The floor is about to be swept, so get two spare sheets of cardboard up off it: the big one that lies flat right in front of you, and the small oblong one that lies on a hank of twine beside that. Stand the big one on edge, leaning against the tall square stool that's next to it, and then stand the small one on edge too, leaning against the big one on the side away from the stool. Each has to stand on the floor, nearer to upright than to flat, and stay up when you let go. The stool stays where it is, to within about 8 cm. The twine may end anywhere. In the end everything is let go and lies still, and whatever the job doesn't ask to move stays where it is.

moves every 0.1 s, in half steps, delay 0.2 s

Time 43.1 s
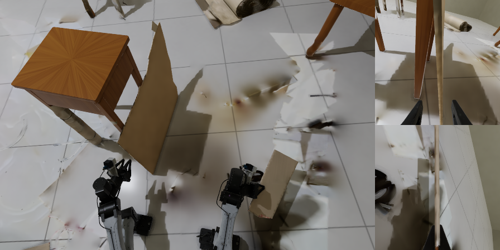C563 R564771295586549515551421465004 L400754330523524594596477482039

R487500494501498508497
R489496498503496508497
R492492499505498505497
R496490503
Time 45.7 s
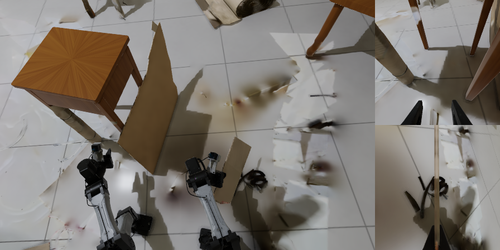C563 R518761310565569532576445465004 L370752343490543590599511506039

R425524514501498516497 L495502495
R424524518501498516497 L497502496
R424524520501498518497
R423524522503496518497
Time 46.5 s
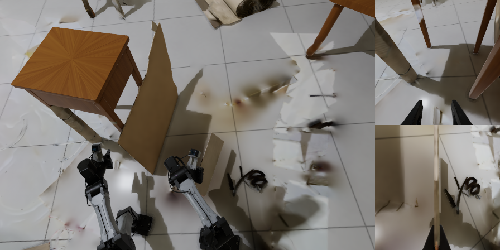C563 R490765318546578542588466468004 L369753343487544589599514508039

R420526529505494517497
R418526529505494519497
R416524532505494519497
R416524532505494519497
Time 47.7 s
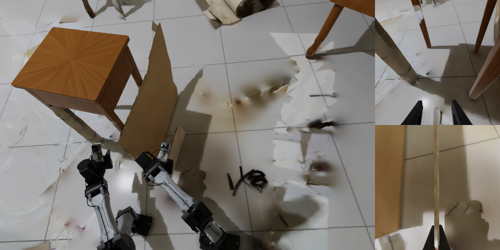C563 R448771333519582555596494474004 L369752343487544589599514508039

R464532506494504489497
R472532504494504487497
R480532503494504487497
R477530510494502487497
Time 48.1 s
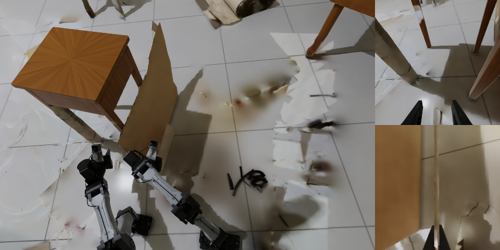C563 R435773336517582555597497475004 L369752343487544589599514508039

R485540504494502485497
R494544499493502483497
R502544498493502483497
R506538499496502485497
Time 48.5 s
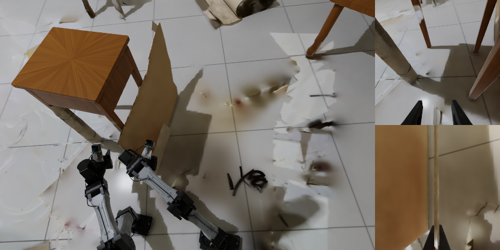C563 R429775338517582555596498474004 L369752343487544589599514508039

R510536500496500486497
R514536500496500486497
R512542500496500486497
R512544500498500486497
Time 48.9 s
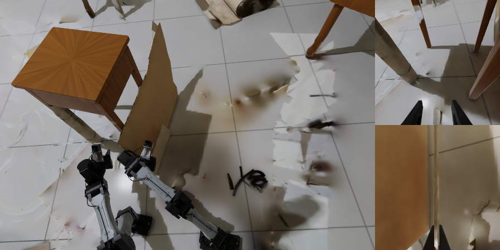C563 R427777338518583554596496473004 L369752343487544589599514508039

R512540500498500488497
R512530500498500488497
R512516502500500490497
R512510502501500492497
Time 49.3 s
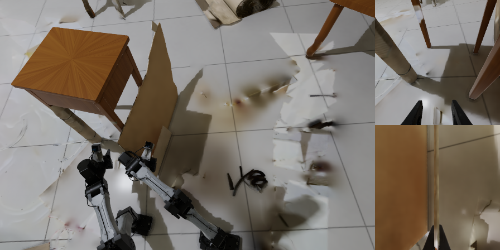C563 R427782338520583552596494474004 L369752343487544589599514508039

R512510500501500492497
R514512500500500490497
R514508500500500490497
R510502500501500492497
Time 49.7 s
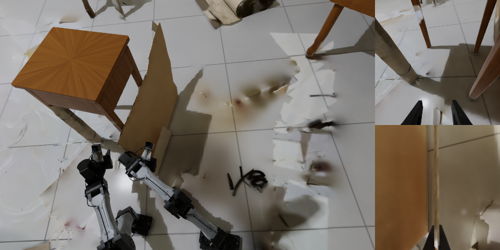C563 R427783338520583552596494474004 L369752343487544589599514508039

R508502501
R506502499
R504504497
R502504498
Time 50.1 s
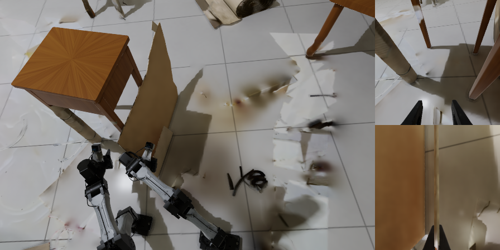C563 R428783338522582553596492473004 L369752343487544589599514508039

hold
hold
hold
R498502500
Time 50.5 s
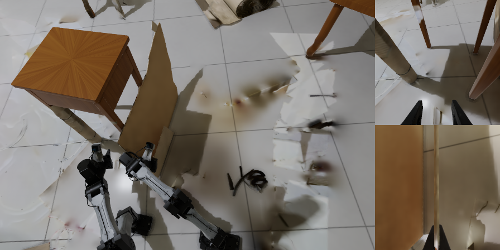C563 R429783338523582553596490473004 L369752343487544589599514508039

R498502500
R496502501
R496502501
hold
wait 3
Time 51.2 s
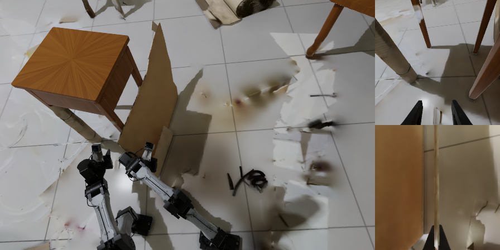C563 R429783338523582553596490473004 L369753343487544589599514508039

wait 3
R500500500500500502514
R500500500500500502514
R500500500500500502529
R502500500500500500519
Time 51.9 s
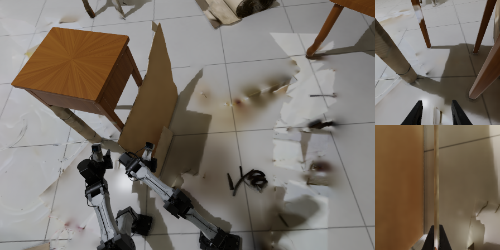C563 R429783338523582553596490473017 L369753343487544589599514508039

R502498500498500500520
R502496500498500500511
R502496498498500500515
R502494500500500500510
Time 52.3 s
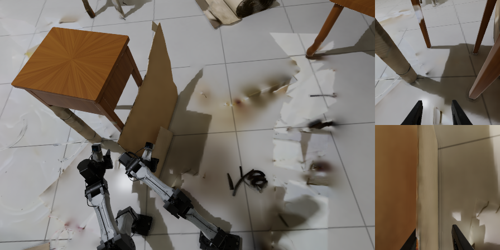C563 R428783338523582553596490473042 L369753343487544589599514508039

R498480490502500500506
R497468480504500499500
R494454473508500499500
R493442469510502500500
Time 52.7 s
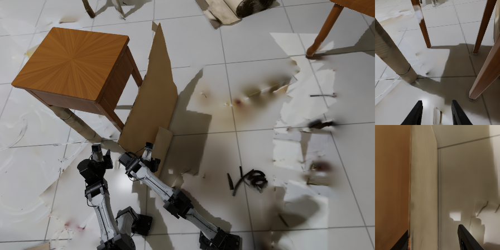C563 R429783338523582552596490474055 L369753343487544589599514508039

R495434468512502500500
R500430472514504500500
R524418470518506497500
R545406466524506496500
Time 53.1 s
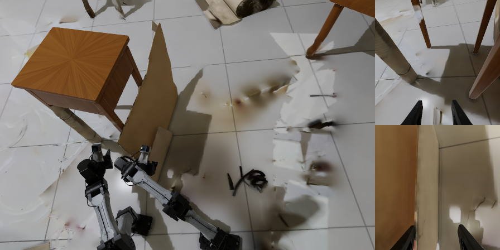C563 R425777332523580556596489476055 L369753343487544589599514508039

R563394462528506496500
R569378463532504499500
R546400481529504504500
R525436494521504505500
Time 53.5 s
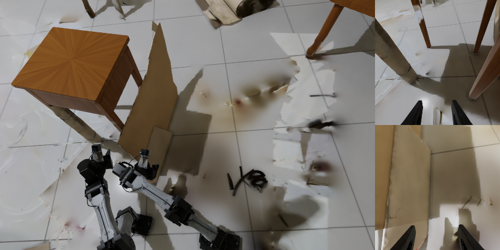C563 R431770327527575560596485475055 L369753343487544589599514508039

R511470502513504504500
R507488503506504501500
R506488501506504501500
R506484501507504503500
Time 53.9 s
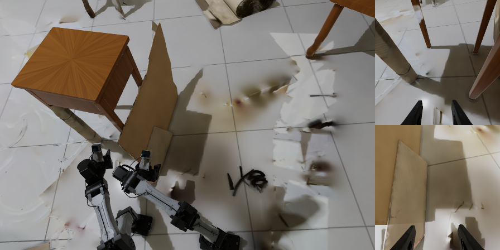C563 R434761325527570566596488474055 L369753343487544589599514508039

R504486501
R504488499
R504488497
R502490498
